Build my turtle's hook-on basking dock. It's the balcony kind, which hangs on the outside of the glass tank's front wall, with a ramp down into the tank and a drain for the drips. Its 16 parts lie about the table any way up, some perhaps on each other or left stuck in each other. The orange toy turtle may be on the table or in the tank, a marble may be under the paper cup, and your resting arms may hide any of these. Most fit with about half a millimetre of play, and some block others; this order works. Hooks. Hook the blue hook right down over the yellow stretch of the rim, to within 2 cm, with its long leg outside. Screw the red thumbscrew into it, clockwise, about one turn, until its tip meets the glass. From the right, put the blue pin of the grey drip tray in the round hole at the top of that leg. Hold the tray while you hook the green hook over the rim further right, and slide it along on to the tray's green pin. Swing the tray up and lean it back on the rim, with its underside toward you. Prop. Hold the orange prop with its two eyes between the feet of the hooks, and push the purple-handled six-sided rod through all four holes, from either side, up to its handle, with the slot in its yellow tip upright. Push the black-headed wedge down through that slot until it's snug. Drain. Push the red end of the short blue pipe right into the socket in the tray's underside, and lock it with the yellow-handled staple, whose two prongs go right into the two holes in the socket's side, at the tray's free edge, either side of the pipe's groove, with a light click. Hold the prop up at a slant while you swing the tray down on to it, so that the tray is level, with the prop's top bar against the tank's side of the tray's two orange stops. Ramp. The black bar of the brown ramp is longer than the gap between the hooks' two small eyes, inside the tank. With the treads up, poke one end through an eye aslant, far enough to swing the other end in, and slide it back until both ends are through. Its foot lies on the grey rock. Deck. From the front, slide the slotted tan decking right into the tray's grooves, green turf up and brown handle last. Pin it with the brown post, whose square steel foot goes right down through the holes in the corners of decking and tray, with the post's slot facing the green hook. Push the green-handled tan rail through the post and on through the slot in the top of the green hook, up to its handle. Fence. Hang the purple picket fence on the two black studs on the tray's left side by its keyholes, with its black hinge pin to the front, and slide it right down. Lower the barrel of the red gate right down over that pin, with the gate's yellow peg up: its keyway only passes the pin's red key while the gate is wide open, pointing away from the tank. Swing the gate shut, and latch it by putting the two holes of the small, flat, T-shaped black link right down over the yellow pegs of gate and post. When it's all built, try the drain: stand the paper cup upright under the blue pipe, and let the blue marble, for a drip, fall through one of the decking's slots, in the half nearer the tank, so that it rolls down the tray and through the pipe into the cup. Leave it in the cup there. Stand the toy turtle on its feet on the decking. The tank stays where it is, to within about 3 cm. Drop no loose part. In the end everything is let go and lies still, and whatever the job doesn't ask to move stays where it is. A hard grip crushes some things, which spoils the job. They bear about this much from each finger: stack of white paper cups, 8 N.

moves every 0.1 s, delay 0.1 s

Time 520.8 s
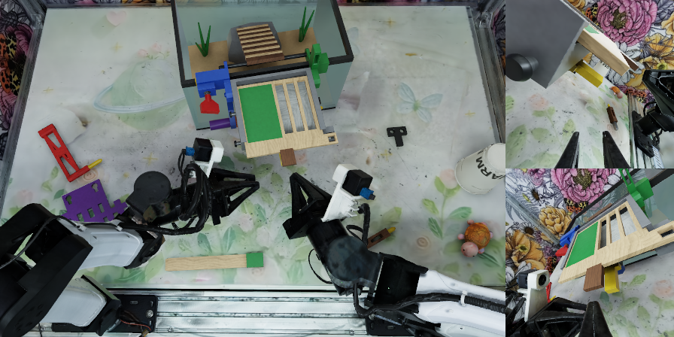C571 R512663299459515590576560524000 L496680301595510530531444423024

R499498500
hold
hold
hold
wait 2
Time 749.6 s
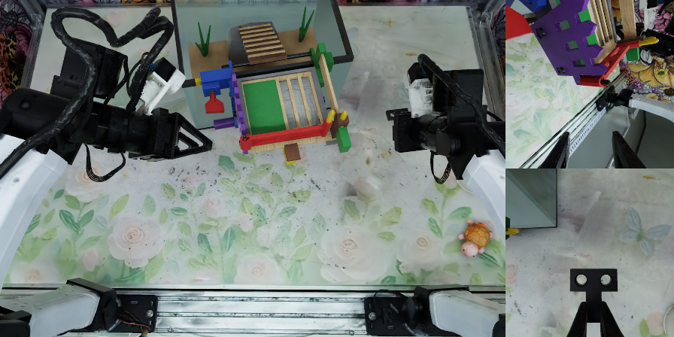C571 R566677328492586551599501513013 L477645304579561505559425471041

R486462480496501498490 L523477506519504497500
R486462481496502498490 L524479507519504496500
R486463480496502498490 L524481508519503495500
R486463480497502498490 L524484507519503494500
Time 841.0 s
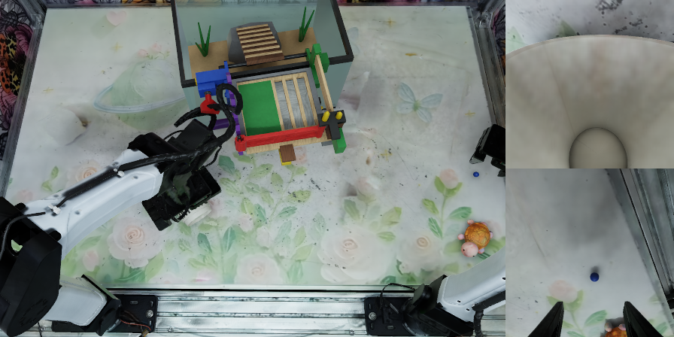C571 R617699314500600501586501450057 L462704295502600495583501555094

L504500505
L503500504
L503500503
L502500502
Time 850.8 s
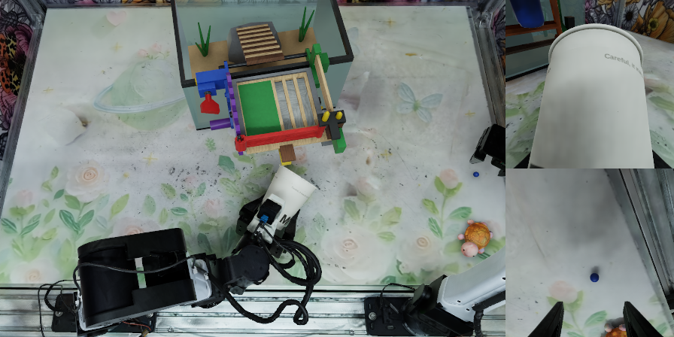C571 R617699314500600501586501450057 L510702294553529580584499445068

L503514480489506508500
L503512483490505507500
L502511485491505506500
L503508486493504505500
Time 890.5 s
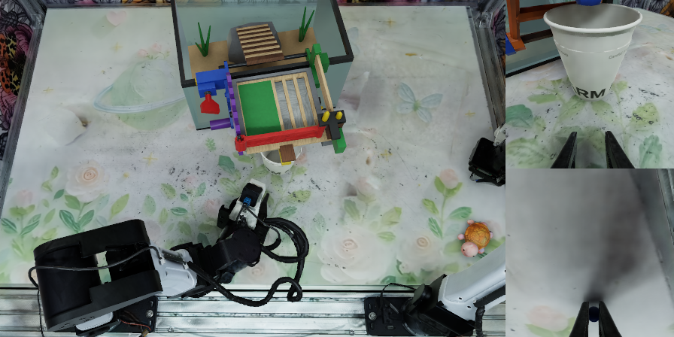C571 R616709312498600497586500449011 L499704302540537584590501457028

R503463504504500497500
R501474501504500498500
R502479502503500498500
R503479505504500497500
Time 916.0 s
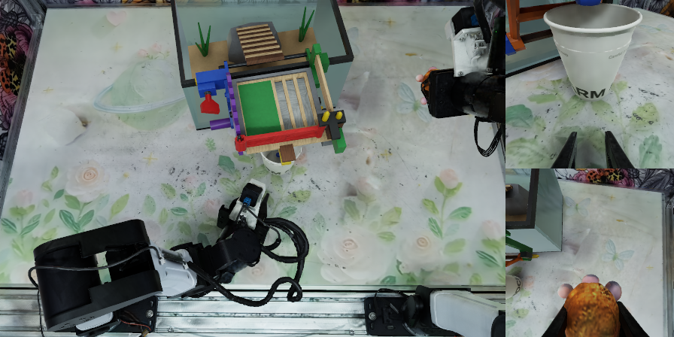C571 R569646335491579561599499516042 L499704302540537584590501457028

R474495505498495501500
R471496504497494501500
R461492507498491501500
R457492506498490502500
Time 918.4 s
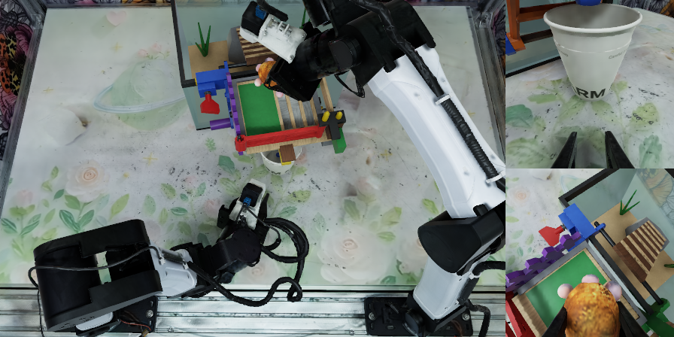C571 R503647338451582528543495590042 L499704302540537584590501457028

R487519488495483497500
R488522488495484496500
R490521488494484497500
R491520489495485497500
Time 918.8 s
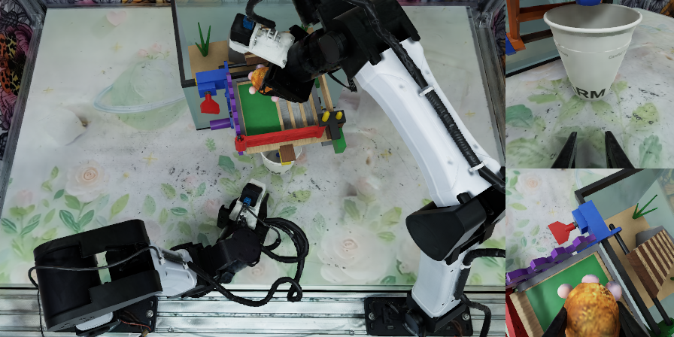C571 R501650337450584521530494595042 L499704302540537584590501457028

R493517489494489498500
R494517489494489498500
R493516489494489498500
R492517490494488498500
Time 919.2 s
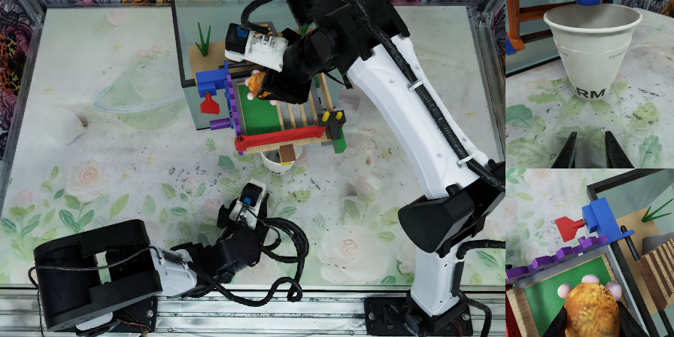C571 R499652337449585516520493598042 L499704302540537584590501457028

R493519489494488498500
R495517489494491498500
R496514488494494499500
R496511489494496499500
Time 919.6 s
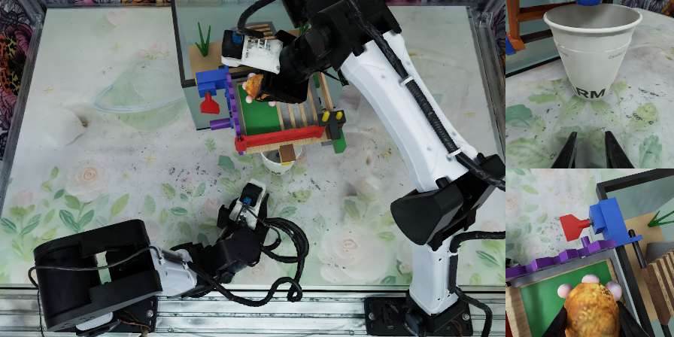C571 R499654337450585513513493599042 L499704302540537584590501457028

R496511490493497499500
R496511490493497499500
R496511490493498500500
R497510491494498500500
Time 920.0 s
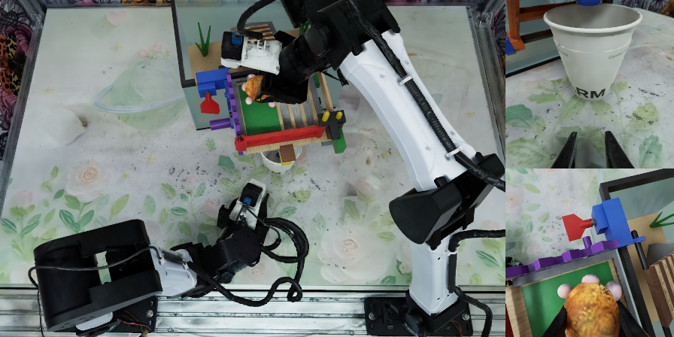C571 R498655336450586510511495599042 L499704302540537584590501457028

R498508493495499500500
R500505496497499499500
R500505498
R500504499
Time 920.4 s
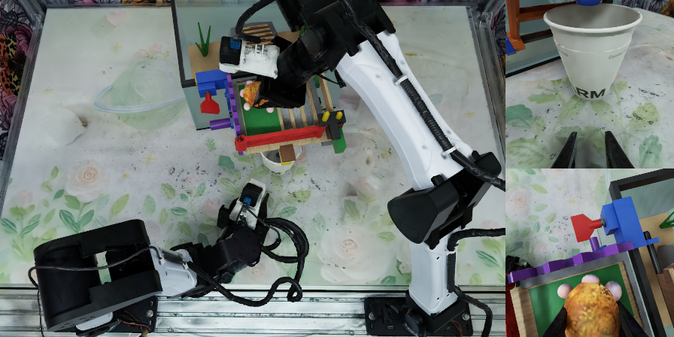C571 R498657334450586506510499599042 L499704302540537584590501457028

R500500500
R500499501
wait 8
R500502501
R500505501
R500508501
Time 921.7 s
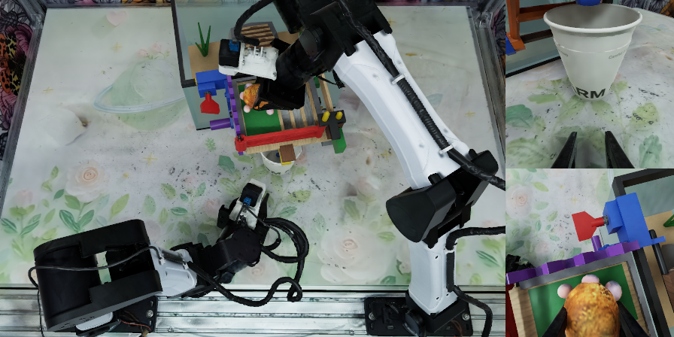C571 R497658334450586506510499600042 L499704302540537584590501457028

R500507500
R500503501
R500499501503500501500
R500498501
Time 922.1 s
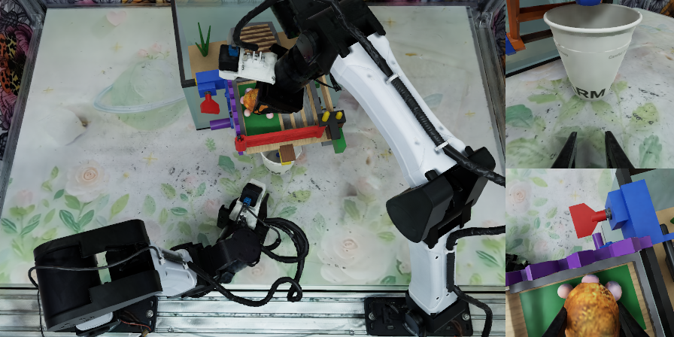C571 R497661334451587504510501600042 L499704302540537584590501457028

R500498501
R500498501
R500498501
hold
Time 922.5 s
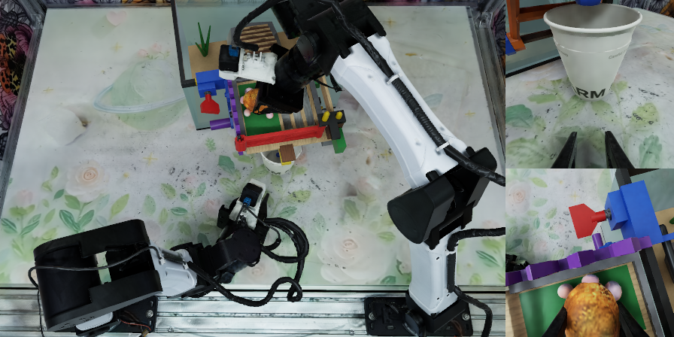C571 R497661334451587504510500600042 L499704302540537584590501457028

hold
hold
hold
hold
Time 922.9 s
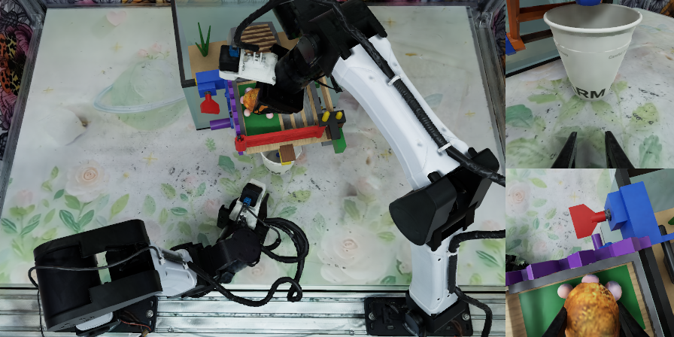C571 R497661334450587505510500600042 L499704302540537584590501457028

hold
hold
hold
R501499499500500500519
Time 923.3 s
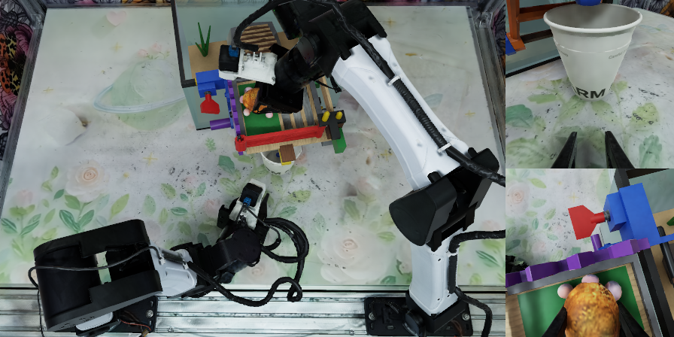C571 R497661334450586506510499600042 L499704302540537584590501457028

R501499499500501500519
R501499499500501500512
R501497498
R501498498
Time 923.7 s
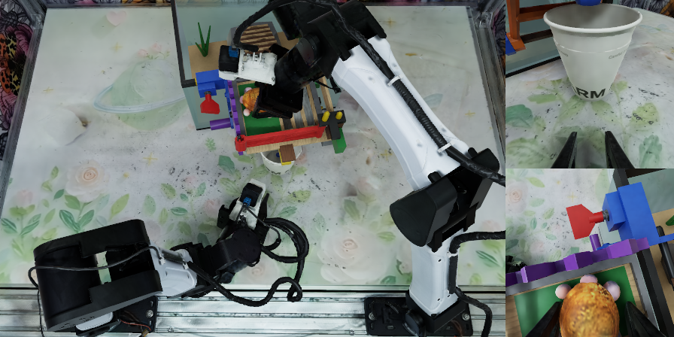C571 R497661335450587507510498600060 L499704302540537584590501457028

R501498498
R502492498
R504487498
R505483498499504501500
R506482500499508502500
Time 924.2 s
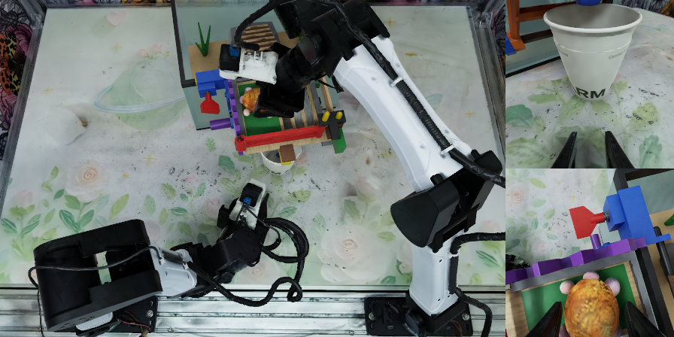C571 R497658334450586508510497599060 L499704302540537584590501457028

R508485500498514502500
R509483502498518503500
R509482503499521504500
R507483507500522505500
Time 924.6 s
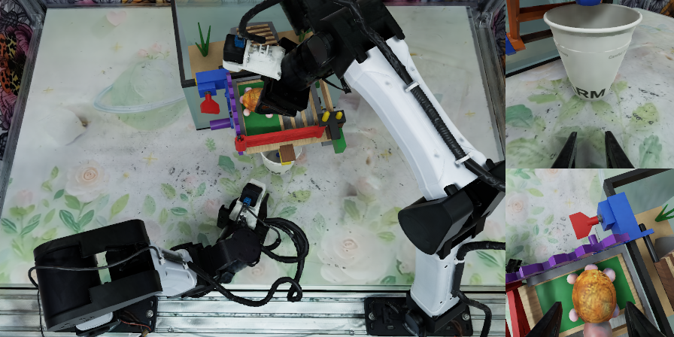C571 R500652333449585513523498597060 L499704302540537584590501457028

R504490508500517504500
R501495509500511503500
R499500508500506502500
R498503507499504501500
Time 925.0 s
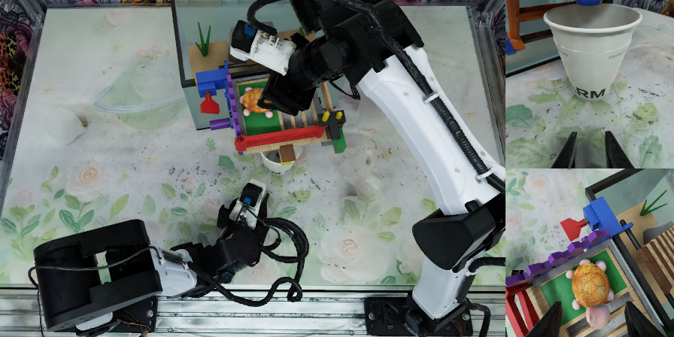C571 R501649333449584520534498594060 L499704302540537584590501457028

R499503506
R499502505
R499502505
R499502504
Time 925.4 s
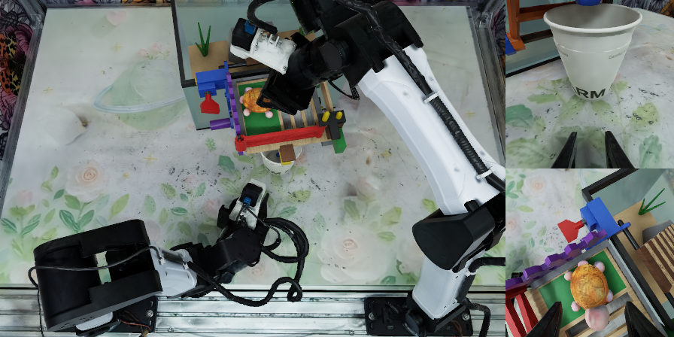C571 R501649334449583521536499593060 L499704302540537584590501457028

R499502503
R499503503
R500503502
R499503502
R499503502
R499503501
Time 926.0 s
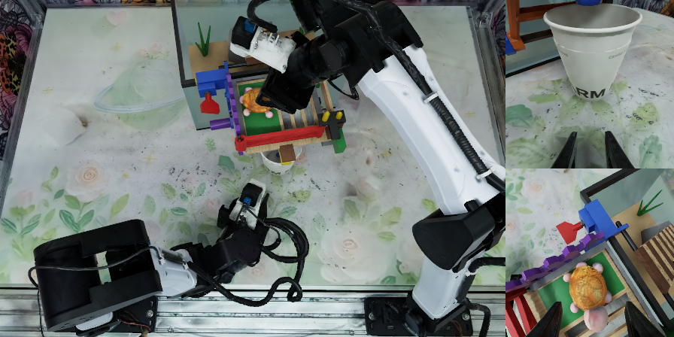C571 R501649334449583521537499593060 L499704302540537584590501457028

hold
hold
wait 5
R508492502502507502500 L495496488
R516485504502515503500 L489491477
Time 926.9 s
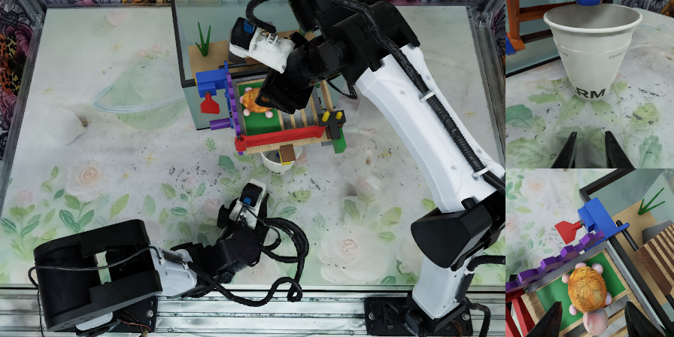C571 R501650335449583521537499593060 L499704302540537584590501456028

R524478504503521505500 L477484475497501502521
R529470504504525506500 L466480481494500503521
R531469504505525507500 L458482492491500505540
R530473505504525506500 L454490496489502509532
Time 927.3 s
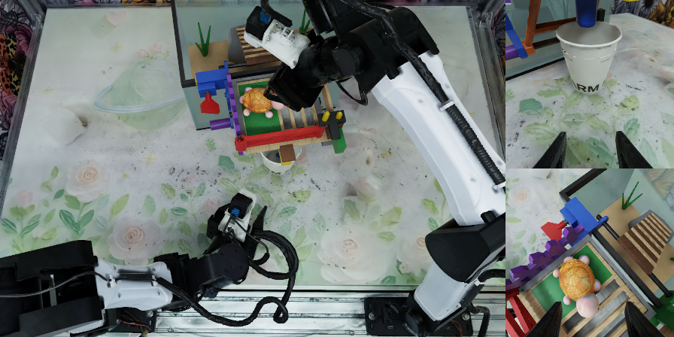C571 R507644336452581534555498583060 L493692295545537582588496454062

R525482504502521505500 L459503497488504512517
R531488506501520503500 L460507494486506514500
R538491505501521502500 L460509491484509516500
R538492504501519502500 L464508491485509515500
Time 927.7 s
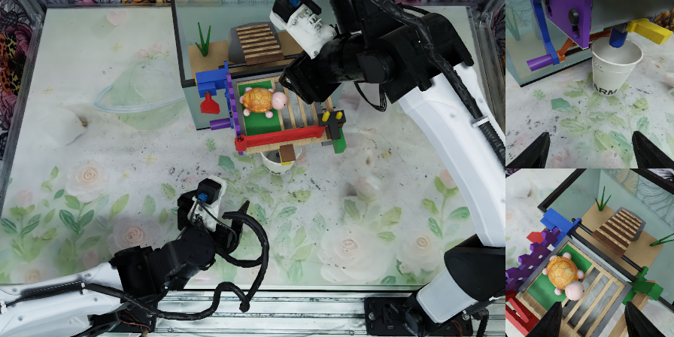C571 R516641338457579543570500571060 L480686297543545578589495454079

R542490503502519502500 L479509490489508512500
R544490503502519502500 L494513489491507510500
R543493503501518501500 L500512492494506507500
R545494501501518501500 L502505496497504504500
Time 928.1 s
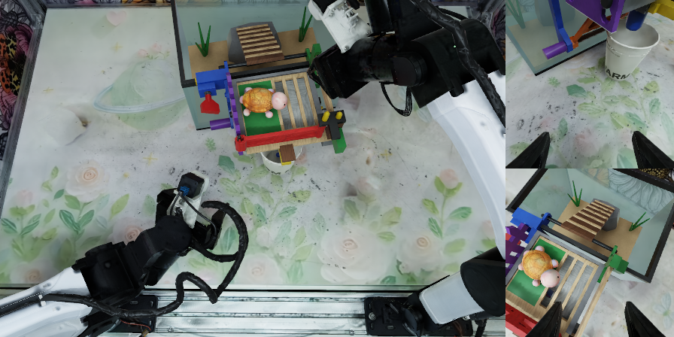C571 R529639339465578551583500556060 L473689295542555572587499450079

R545496499501518501500 L503500498499503501500
R544498497501516501500 L504496499
R544497494502514501517 L503496500
R544498491502512501517 L503496501
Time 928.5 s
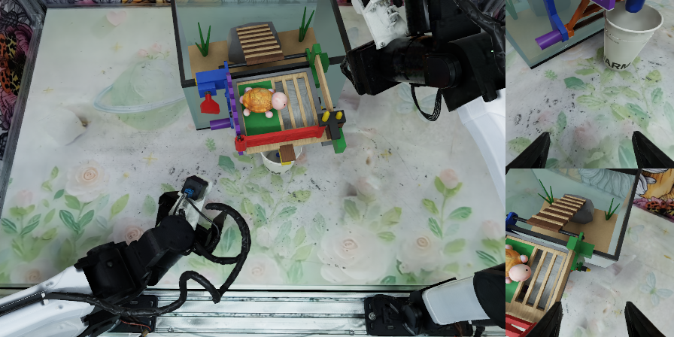C571 R542639339474579556591500542068 L474689294543557570586500448079

R542500489502511500509 L502497501
R529499490502508500500 L501498501
R522499491502505500500
R520500491502504500500
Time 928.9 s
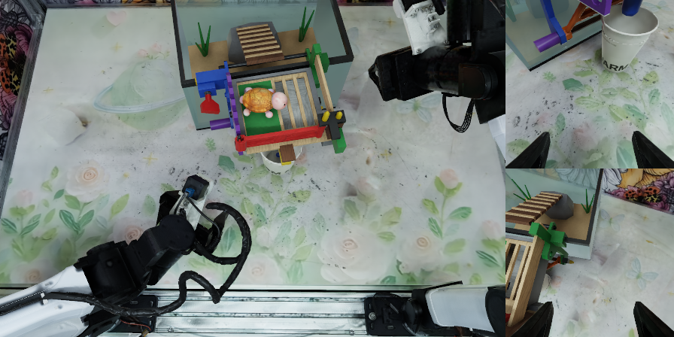C571 R553639337479578559595500533076 L474689294543557570585500448079

R521502491501503500500
R520500491501503500500
R514499491
R509500491
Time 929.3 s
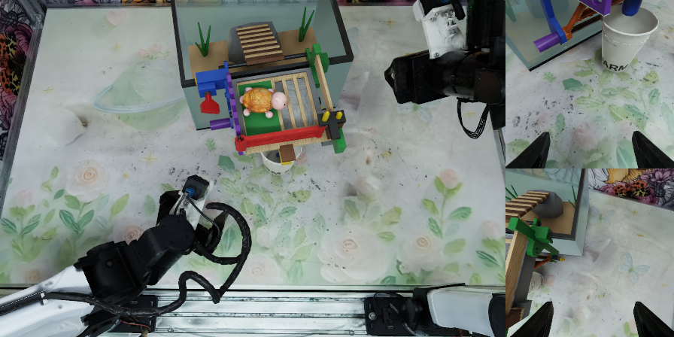C571 R560640336483579560596500527076 L474689294543557570585500448079

R508501491501499500500
R508500491
R507500491501500500500
R507500491
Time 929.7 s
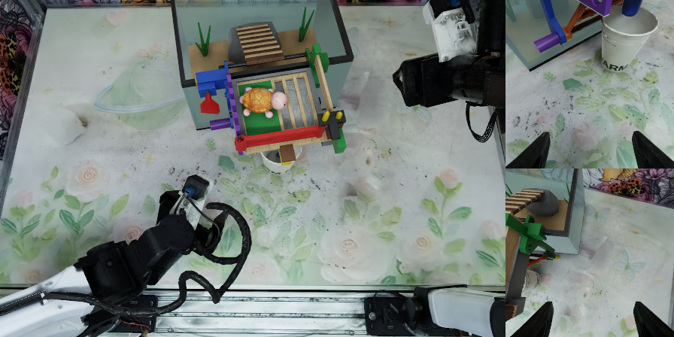C571 R563640334484579560597500526076 L474689295543557570585499448079

R504500492
R502500494
R500500494
R499500495
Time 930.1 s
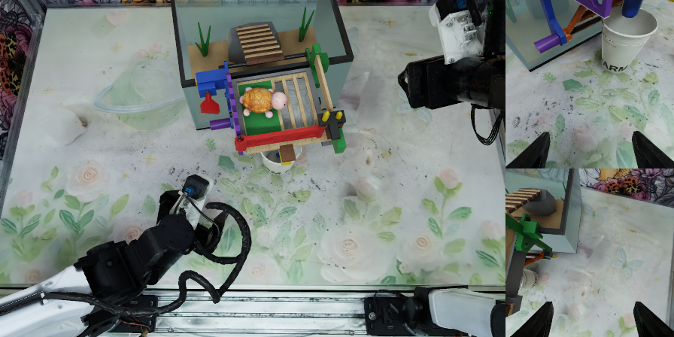C571 R564640334485579560597499525076 L474689295543556570585499448079

R499500495
R499500495
R499499495
R500498497
hold
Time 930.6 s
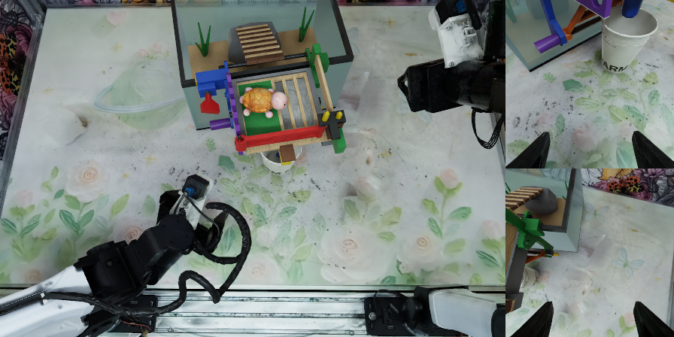C571 R564640332484578560596500526076 L474689295543556570585499448079

hold
hold
hold
hold
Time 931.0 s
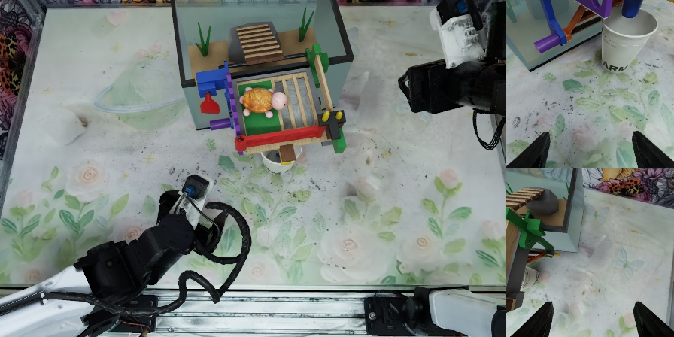C571 R564640332484578560596500527076 L474689295543556570585499448079

hold
hold
hold
hold
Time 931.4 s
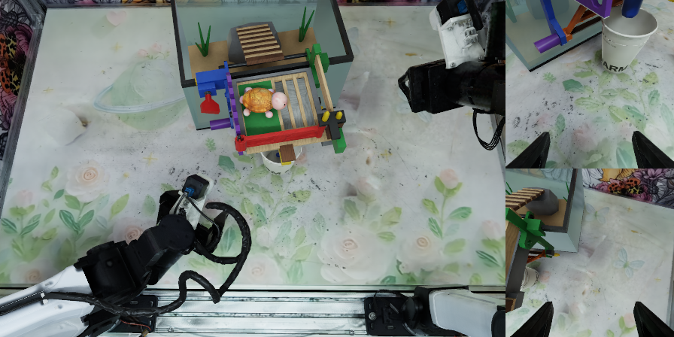C571 R564640332484578561596500527076 L474689295543556570585499448079

hold
hold
hold
hold
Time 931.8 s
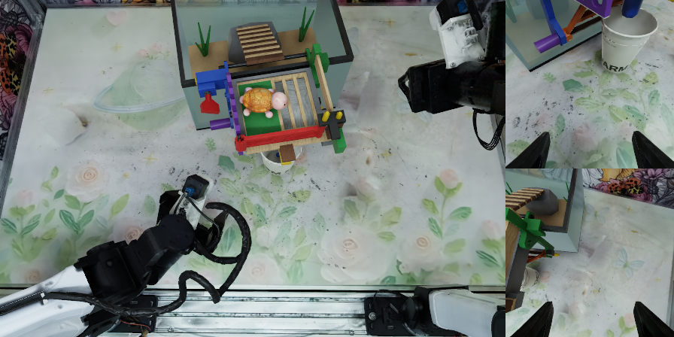C571 R564640332484578561596500527076 L474689295543556570585499448079

hold
hold
hold
hold
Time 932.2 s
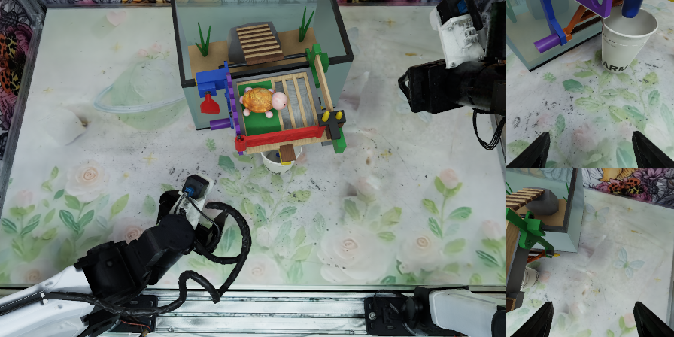C571 R564640332484578561596500527076 L474689295543556570585499448079

done
